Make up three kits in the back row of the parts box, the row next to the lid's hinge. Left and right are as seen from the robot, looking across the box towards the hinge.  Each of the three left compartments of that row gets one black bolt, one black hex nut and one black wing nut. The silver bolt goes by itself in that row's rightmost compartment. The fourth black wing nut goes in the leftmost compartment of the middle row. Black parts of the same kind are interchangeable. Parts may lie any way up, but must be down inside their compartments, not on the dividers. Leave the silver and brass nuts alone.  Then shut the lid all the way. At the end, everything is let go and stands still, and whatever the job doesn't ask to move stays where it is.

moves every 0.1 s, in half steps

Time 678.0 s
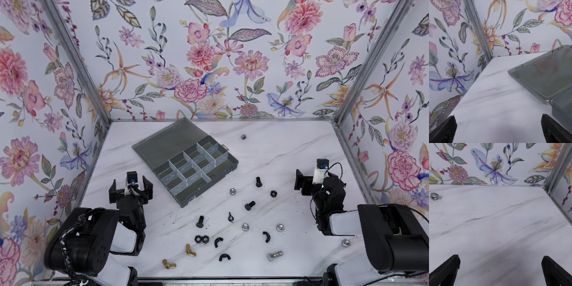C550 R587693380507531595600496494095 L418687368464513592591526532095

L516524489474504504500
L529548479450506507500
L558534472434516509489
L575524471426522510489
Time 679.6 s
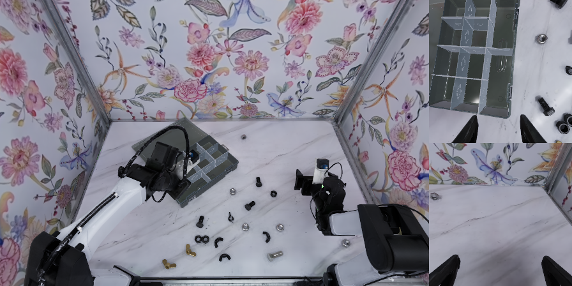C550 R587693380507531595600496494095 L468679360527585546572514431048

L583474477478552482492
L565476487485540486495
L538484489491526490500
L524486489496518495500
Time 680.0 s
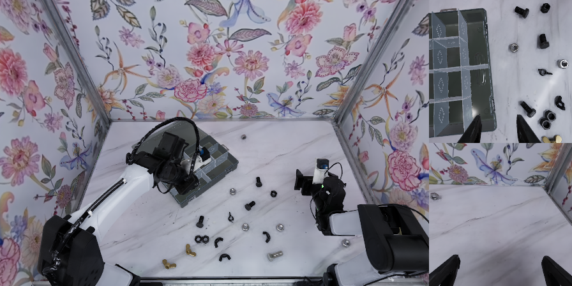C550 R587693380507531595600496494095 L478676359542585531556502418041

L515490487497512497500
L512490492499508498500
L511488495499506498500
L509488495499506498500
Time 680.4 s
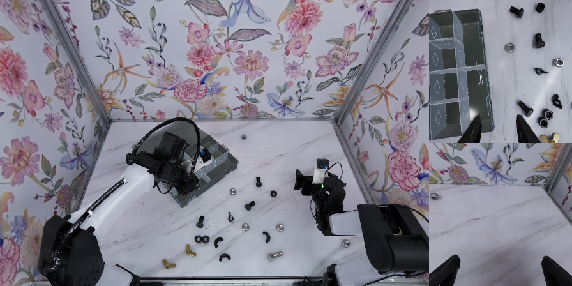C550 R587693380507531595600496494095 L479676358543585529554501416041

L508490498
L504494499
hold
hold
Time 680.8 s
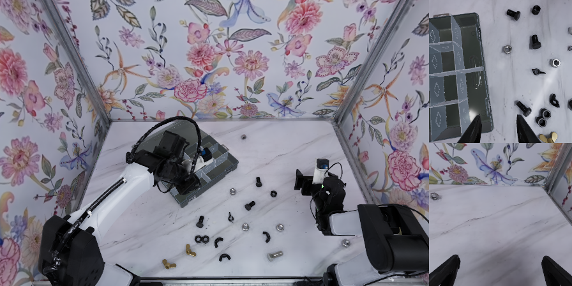C550 R587693380507531595600496494095 L480675358544585528553501415041

hold
hold
hold
L493526475497508520500
L483552449496514537500
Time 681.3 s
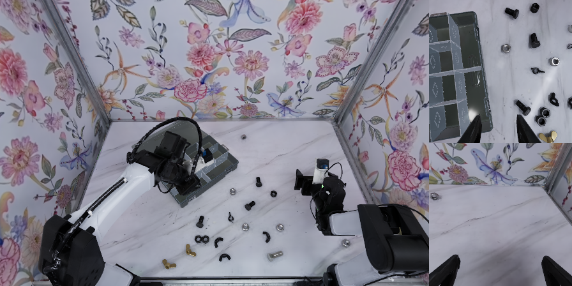C550 R587693380507531595600496494095 L480675357544585528552501415041

L481586408489528555500
L475616380483534570500
L472626364478540571500
L473624366477542570500
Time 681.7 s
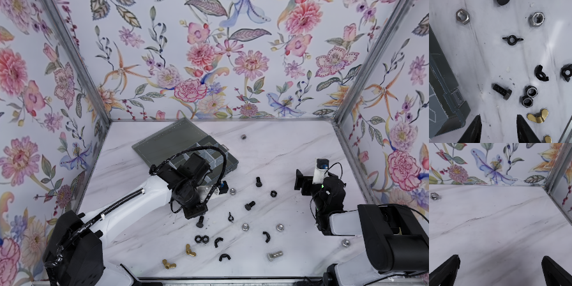C550 R587693380507531595600496494095 L484688340525596514531506405041

L472608392477534557500
L472588412480526546500
L471554450490512530500
L468530476496504520500
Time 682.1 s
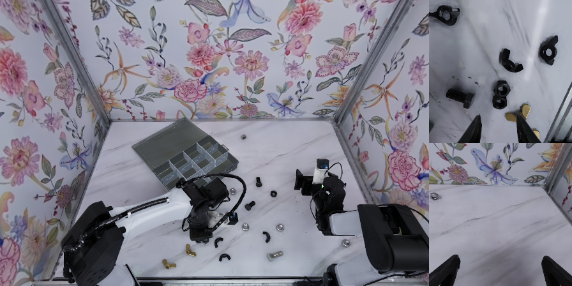C550 R587693380507531595600496494095 L485701325506600501511500401041

L466518489498498515500
L469516493498498513500
L468516491498498513500
L468516491498498513500
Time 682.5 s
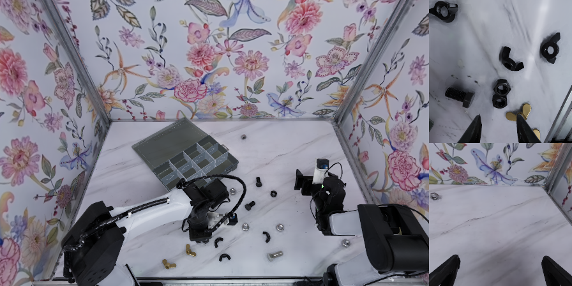C550 R587693380507531595600496494095 L484702325504600501511500401041

L472514492497498511500
L481508493498498509500
L491504497
L496502499
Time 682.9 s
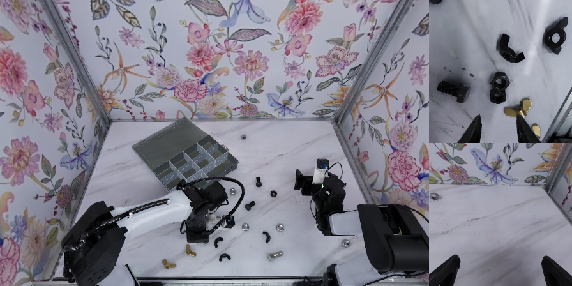C550 R587693380507531595600496494095 L481703324500600500511500401041

hold
hold
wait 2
L506520507501492498500
L510540514505484494500
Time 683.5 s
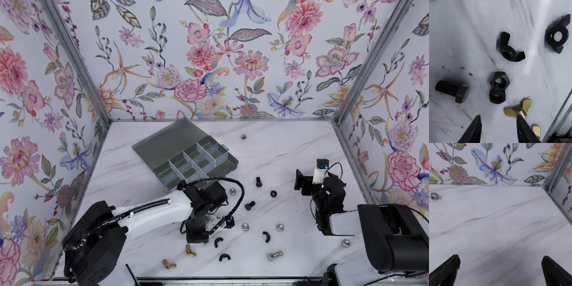C550 R587693380507531595600496494095 L481705324499600500512500401041

L510550512503486495500
L510546512503492495500
L512532513505496494500
L510524512505496494500
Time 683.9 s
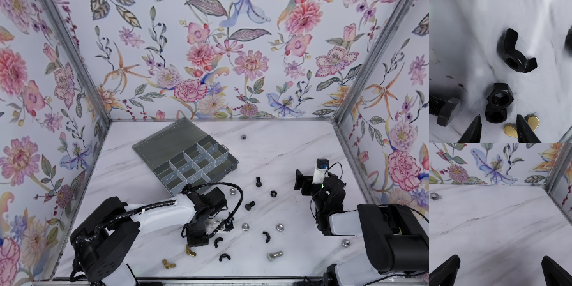C550 R587693380507531595600496494095 L480712324498600499516499401041

L507516508503496495500
L506512507
L506508507
L506504507
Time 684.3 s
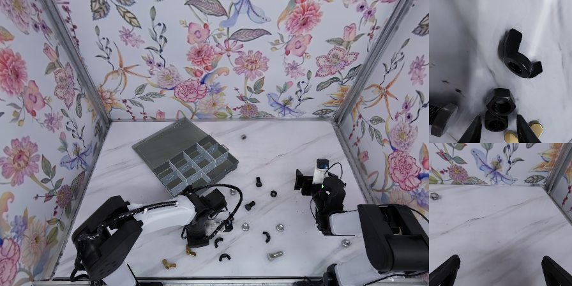C550 R587693380507531595600496494095 L480714324498600499516500401041

L506502507
L506500505
L506500505
L504502505
L504500505
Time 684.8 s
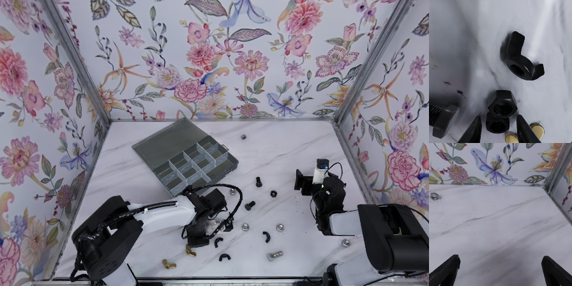C550 R587693380507531595600496494095 L481714324499600500517500401041

L503500503
hold
hold
hold
hold
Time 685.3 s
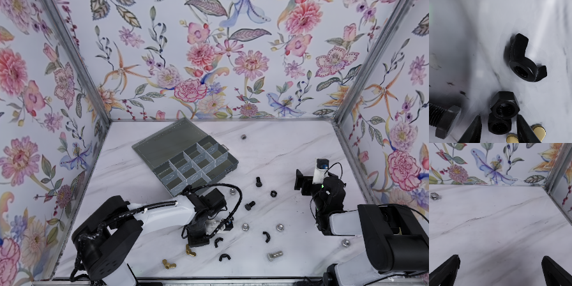C550 R587693380507531595600496494095 L481714325499600500517500402041

L500500500501502502469
L500500500501502502469
L500500500500502500485
L500500500500500500488
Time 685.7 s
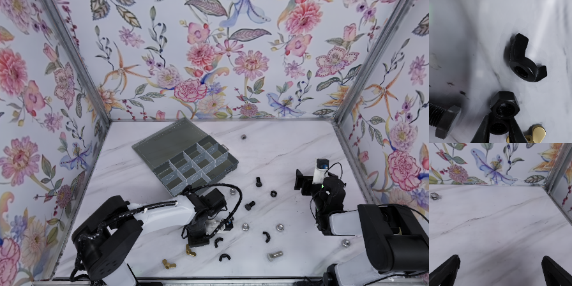C550 R587693380507531595600496494095 L481714325499600500517500402023

L500500500500500500488
L502500499500502500488
L486464488494502508490
L470430476488502514490
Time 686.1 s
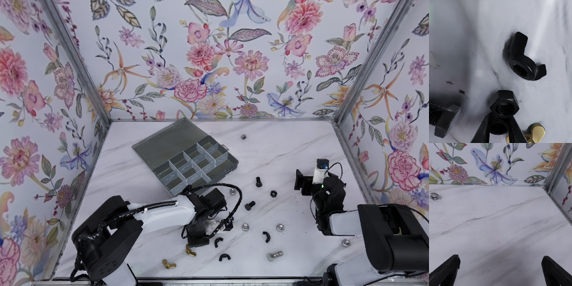C550 R587693380507531595600496494095 L481714324499600500517500402023

L469376488491500513490
L476332503496498507490
L480320544506494498490
L476330572510490497490
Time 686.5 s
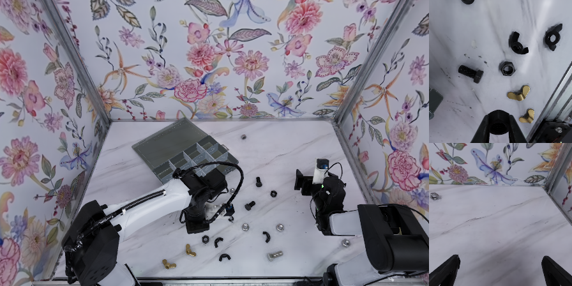C550 R587693380507531595600496494095 L481693327498600499520500402023

L462374610513484496490
L459410635515480495490
L454458654515474495490
L456482661515474495490
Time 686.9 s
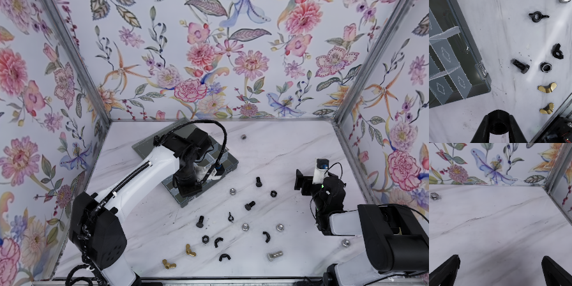C550 R587693380507531595600496494095 L474677352502600508538507408023

L459490663517472493490
L463486670520472490490
L464494672520472490490
L464504667517472489490
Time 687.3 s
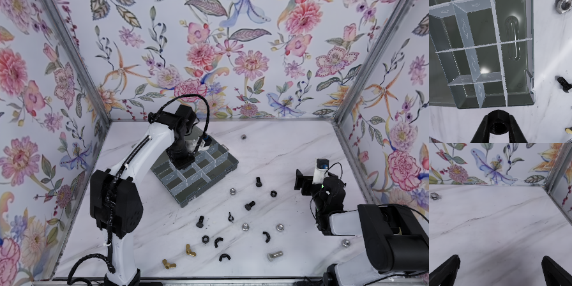C550 R587693380507531595600496494095 L466678379502599515554511417023

L468544650507476494490
L473576631496478495490
L483600591487484498490
L492608557483490499490
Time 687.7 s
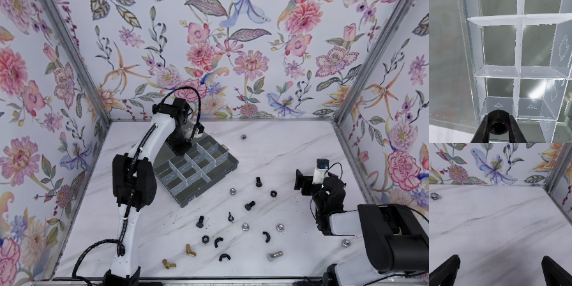C550 R587693380507531595600496494095 L461691399501599514563510423023

L501584523485494500490
L504558513491496498490
L506530507495498497490
L506516505497498497490
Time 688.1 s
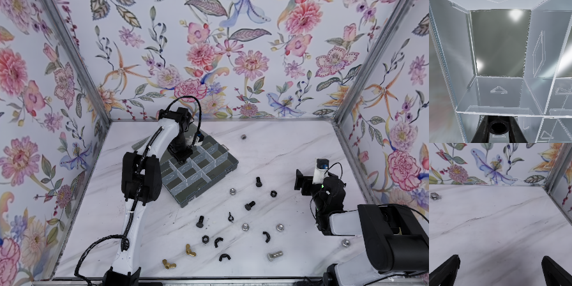C550 R587693380507531595600496494095 L460706401498600503564503423023

L507508508498498499490
L507504510
L507498510
L505494503
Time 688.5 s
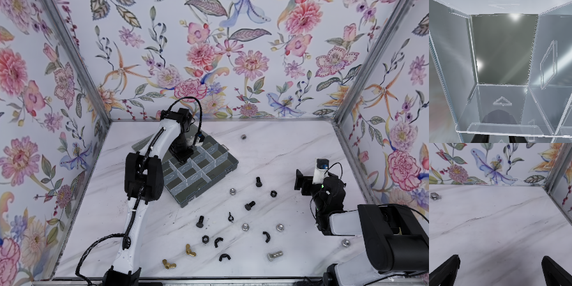C550 R587693380507531595600496494095 L460708402498600502564503424023

L504490501
L502490501
L502492501
L502494501
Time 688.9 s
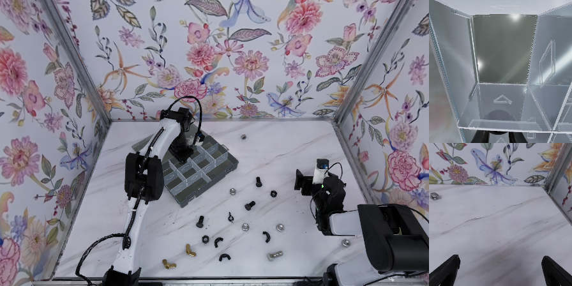C550 R587693380507531595600496494095 L460708402498600502565503424023

L504496501
L502496501
hold
hold
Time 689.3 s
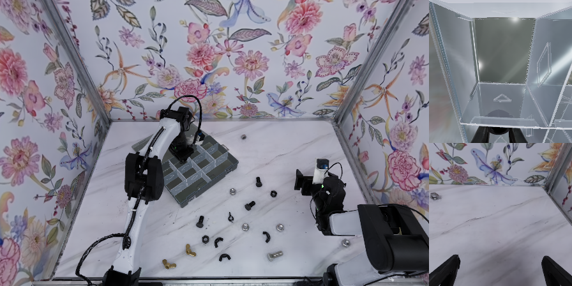C550 R587693380507531595600496494095 L461707402499600502565502424023

hold
L499502498498502501514
L499502498498502501510
L500502500500500500507
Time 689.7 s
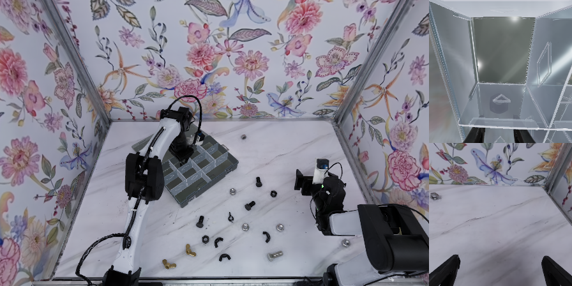C550 R587693380507531595600496494095 L461707402499600502565502424033

hold
hold
hold
L501476504508502498500
L502452506517502495500
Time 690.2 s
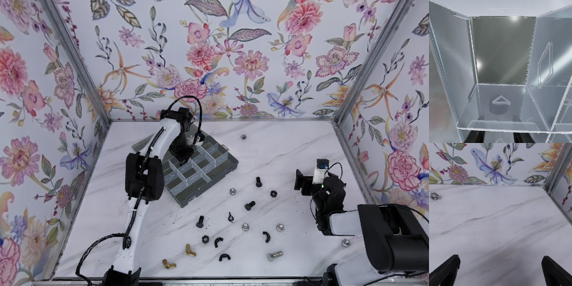C550 R587693380507531595600496494095 L461708402499600501565501424033

L504400499525506494500
L508340498535510492500
L524320468538528493500
L536338425531546499500
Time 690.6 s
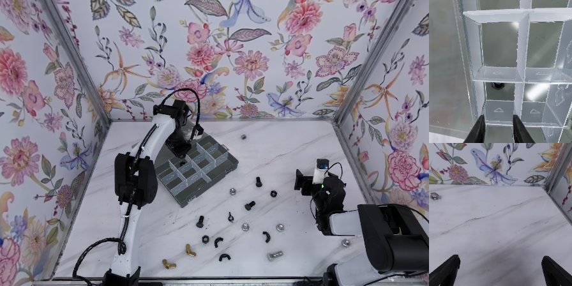C550 R587693380507531595600496494095 L461691398502599512561508421033

L549400371510560505500
L559448355499570511500
L558480351493570512506
L552488353493568511506
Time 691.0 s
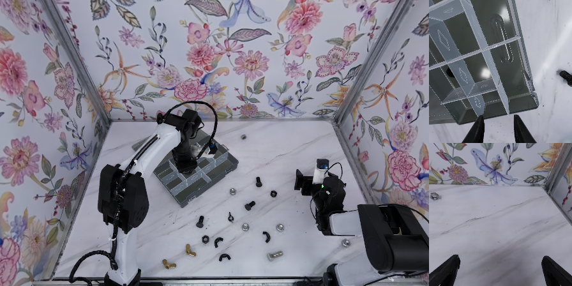C550 R587693380507531595600496494095 L471684372501600506532505405036

L552496361498566507506
L554500367502566501500
L556524375506562498500
L558544380507560496500
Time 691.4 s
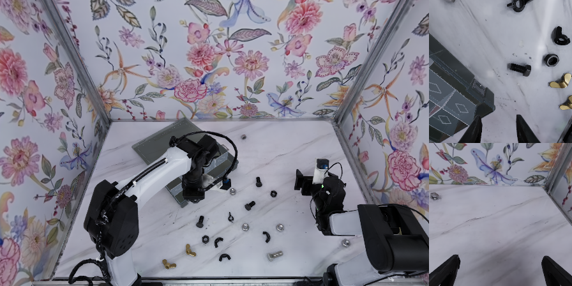C550 R587693380507531595600496494095 L479687351499600501502501400040

L554564386507556496500
L553572392507552494500
L539560413505540494500
L526548432503532495500
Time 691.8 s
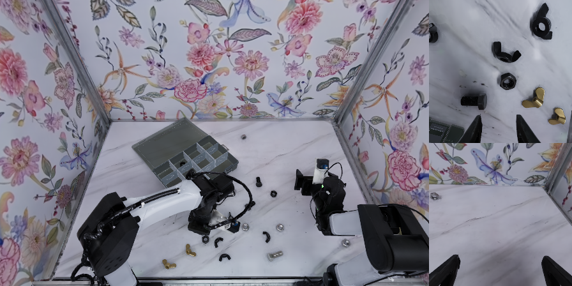C550 R587693380507531595600496494095 L486701327496600498471497404040

L517520468505518494500
L510502491506510492500
L509490503506504492500
L505488503507504494500
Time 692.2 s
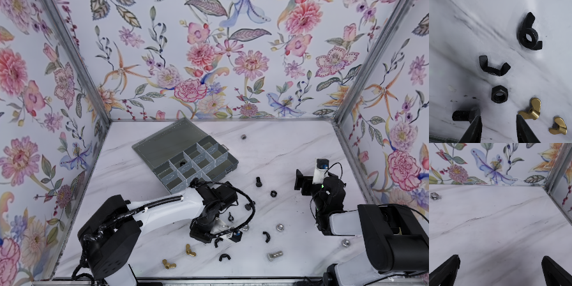C550 R587693380507531595600496494095 L487704325497600499467498406040

L500490500505504494500
L498490501503504497500
L498492501
L500496500
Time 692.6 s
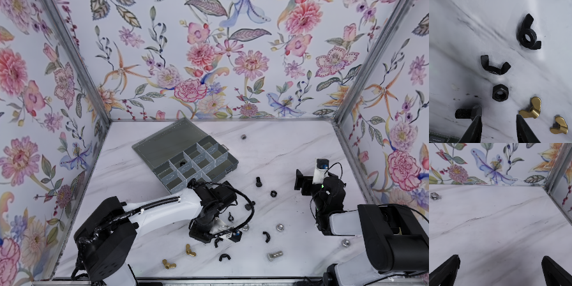C550 R587693380507531595600496494095 L487703325499600500466500406040

hold
hold
L507520502503510497500
L516540504505522494500
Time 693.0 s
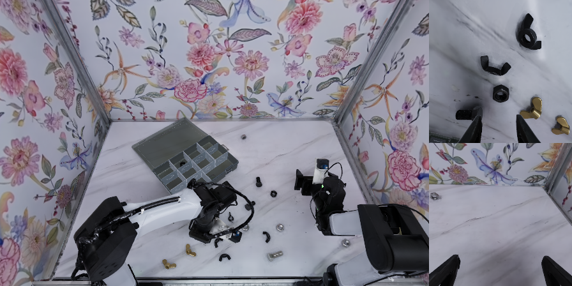C550 R587693380507531595600496494095 L487704325499600501464500407040

L511552503503518497500
L511552501501512498500
L507548502
L504544499499502502500
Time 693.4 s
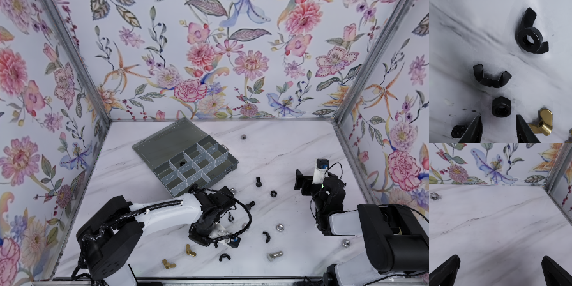C550 R587693380507531595600496494095 L488709325501600502458502409040

L501534498
L501530496497500505500
L499524496
L499522496
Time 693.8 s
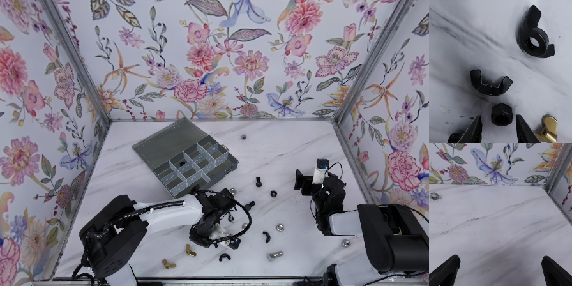C550 R587693380507531595600496494095 L488712325501600502458502409040

L497518497
L499516496
L497516497
L497516497
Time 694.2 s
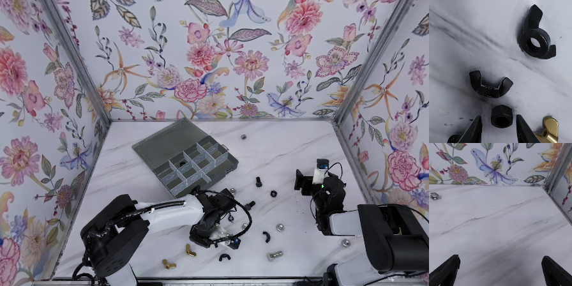C550 R587693380507531595600496494095 L488713325500600501458501409040

L497514497
L499508496
L499504498
hold
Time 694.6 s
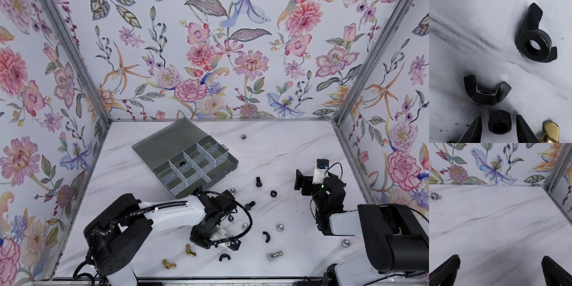C550 R587693380507531595600496494095 L488714324499600501457500410040

hold
hold
L498500501500500500470
L498500501500500500470
L498500501500500500484
